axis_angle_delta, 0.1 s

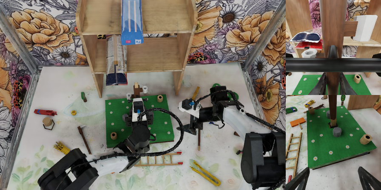R 388 -161 97, 15 82 -56, 98 -18 1, 93. L 413 21 198, 100 7 1, 7 -100 2, 22. Camera -8 14 926, 53 -2 -85, -2 -100 1

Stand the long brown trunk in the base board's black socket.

right position: 0.0 0.0 0.0; rotation: 0.78 0.58 -0.24 0.1; gripper: 9.3
left position: 0.2 -0.2 -2.2; rotation: 0.62 0.78 -0.05 0.7; gripper: 1.2
